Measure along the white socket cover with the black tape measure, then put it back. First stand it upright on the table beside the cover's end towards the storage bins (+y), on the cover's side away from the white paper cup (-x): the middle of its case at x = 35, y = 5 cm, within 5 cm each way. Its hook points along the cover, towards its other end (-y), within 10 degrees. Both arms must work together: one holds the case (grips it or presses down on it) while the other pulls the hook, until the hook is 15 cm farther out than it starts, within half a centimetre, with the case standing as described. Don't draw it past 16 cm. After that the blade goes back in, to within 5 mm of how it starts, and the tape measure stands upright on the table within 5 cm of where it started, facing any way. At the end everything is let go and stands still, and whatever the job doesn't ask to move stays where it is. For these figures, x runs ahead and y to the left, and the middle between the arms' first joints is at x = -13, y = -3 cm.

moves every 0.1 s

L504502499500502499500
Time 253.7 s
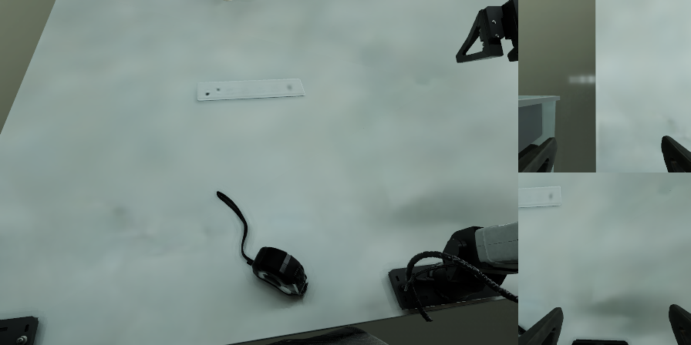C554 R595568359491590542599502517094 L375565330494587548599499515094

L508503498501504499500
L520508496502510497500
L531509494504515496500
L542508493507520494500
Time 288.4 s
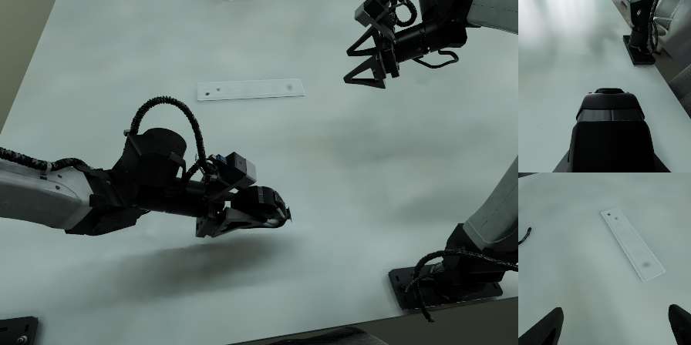C554 R553598390423561517522500597093 L505618312593537504507494400045

R496493499500498503500 L521475481507496491490
R495493500500498503500 L524478475507497490490
R494493500500498503500 L526481473507498490490
R496494501 L521482484506497490490
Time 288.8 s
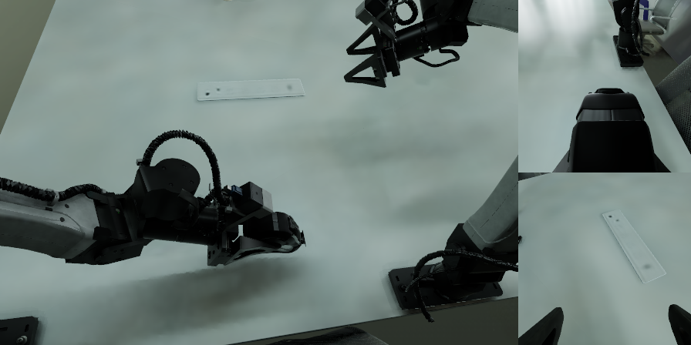C554 R553597390422561517522500598093 L510618302593537503506495400045

R497497501 L520489489506496490490
L520497490505495491490
R499503500 L518506491504495493490
R499503500 L515511492504495495490
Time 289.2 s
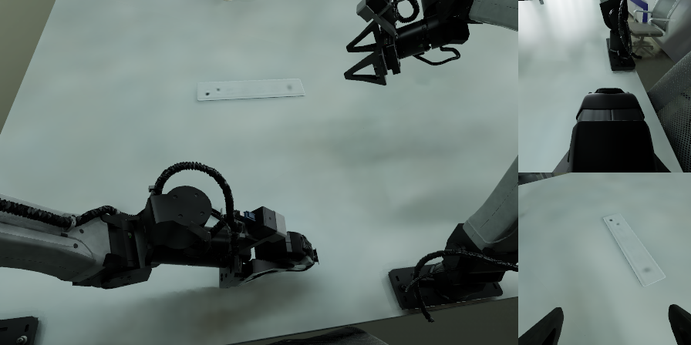C554 R552595390421559517521500598093 L516621293593535504505497400045

R500503501 L511510497504496495490
R500503501 L508508503504496495490
R500503501 L504508508503496497490
R500504500 L502509508503496498490
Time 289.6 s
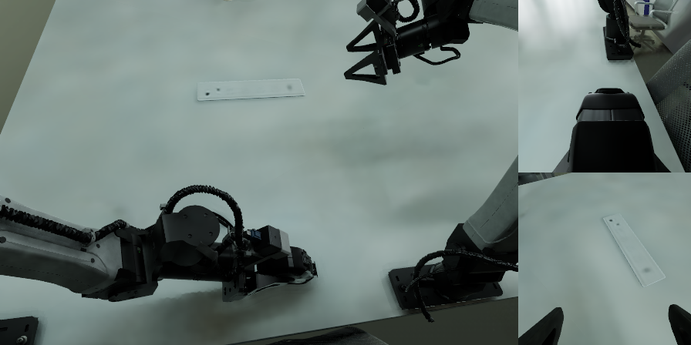C554 R552595390421559517521500598093 L516627291592539505507497400045

R500504500 L501509507503497499490
R500504500 L500510507503497500490
R500504500 L500510506503498500490
R500504500 L501507505503498499490
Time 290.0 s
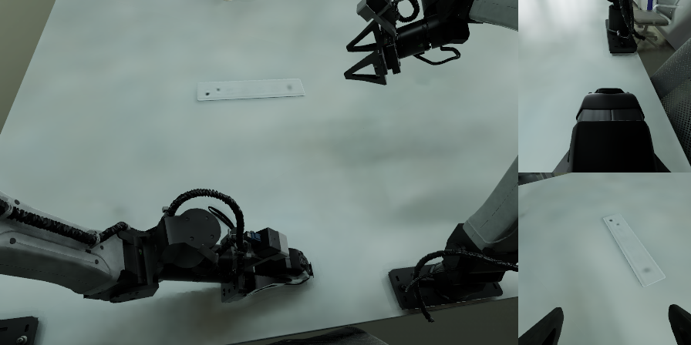C554 R552595390421559517521500598093 L516630291591541506508497400045

R500504500 L501508505503499500490
R500504500 L500509505503499500490
R500503500 L500510505503499501490
R500503500 L499512505503499501490
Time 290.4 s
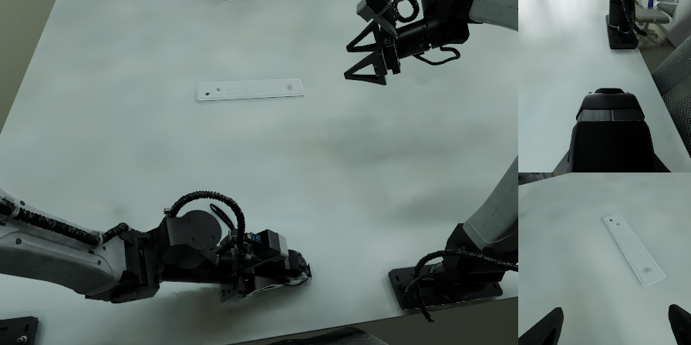C554 R552595390421559517521500598093 L515631291590542506508497400045

R500503500 L499512505503499502490
L499510505503499501490
L500507505503499500490
L501505505504499499490
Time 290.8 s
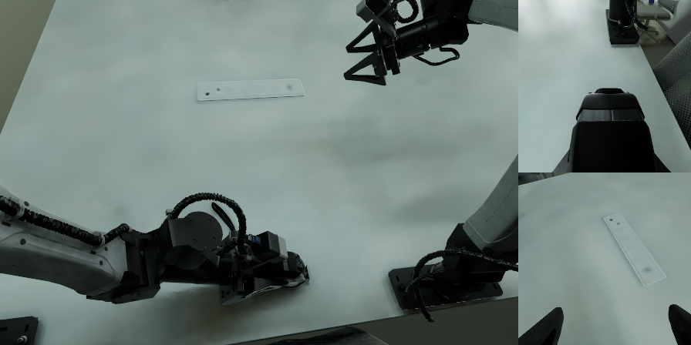C554 R552595390421559516521500598093 L515633291590544506508496400045

L501505505504499499490
L501505505504499499490
L501504505504499499490
L501503505503499499490
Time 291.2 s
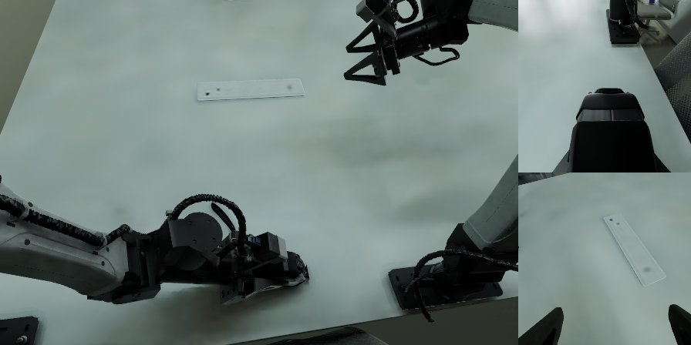C554 R552595390421559516521500598093 L515633291590544506508498400045

L500503504
L500503503
L499502503
L499502502
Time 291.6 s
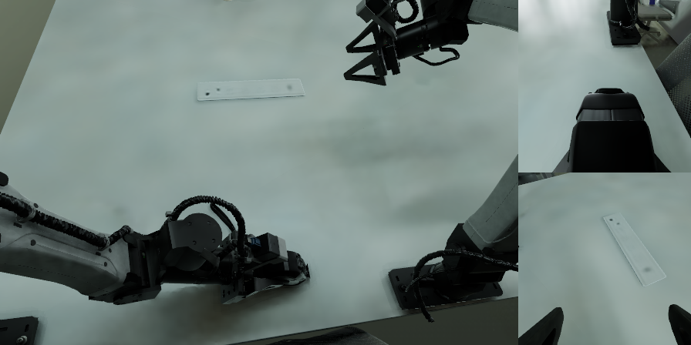C554 R552596390421559516521501598093 L515634292590543507508499400045

L499502502
L499502501
L499502501
L499502500
L499502500500500501533
L499502500500500501533
L499502500500500501528
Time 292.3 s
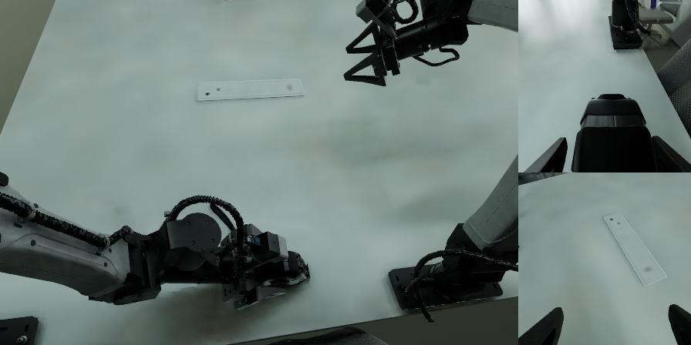C554 R552596390421559516521501598093 L516632292591540509509501400076

L498507498498501503500
L497508497498501504500
L497509497498501504500
L497508496498501504500
L485494496498501504505
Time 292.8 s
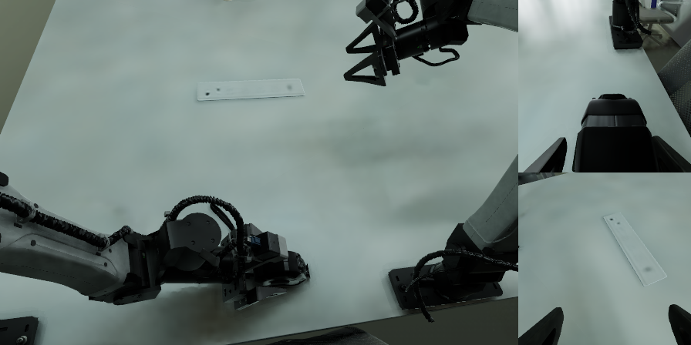C554 R552596390421559516521501598093 L515633292591541509509501400077

L473479495498501503505
L463463494499501501507
L461447496500501498505
L462446496500501498507
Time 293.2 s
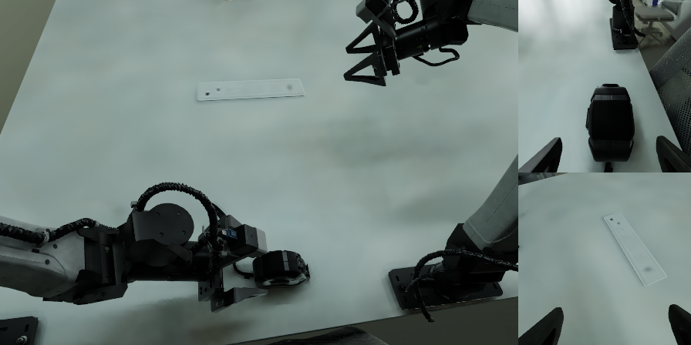C554 R552596390421559516521501598093 L506622292590542510511501401086

L459454494499502500505
L457462491498503502508
L455466490497503504505
L467482491497503504500
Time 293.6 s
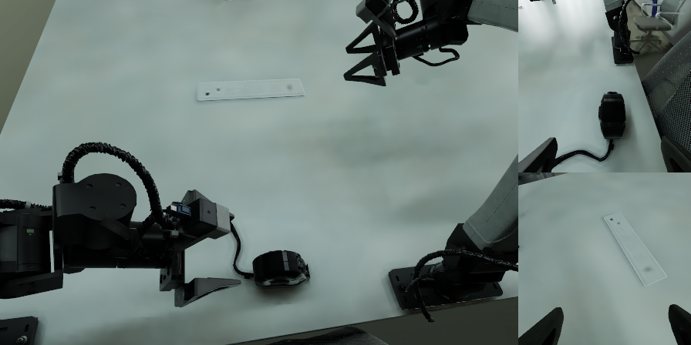C554 R552596390421559516521501598093 L495605292592539511512502401093

L479497491497503505500
L488511492496503506500
L491512493497503505500
L493506494498503502500
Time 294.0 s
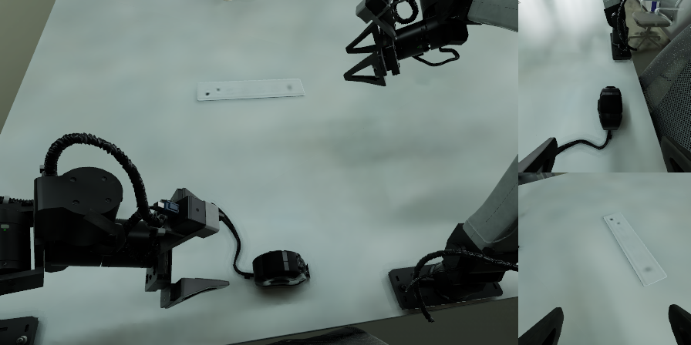C554 R552596390421559516521501598093 L492606291590542510511501401093

L495503495498502501500
L496501496
L498497498
L499495499
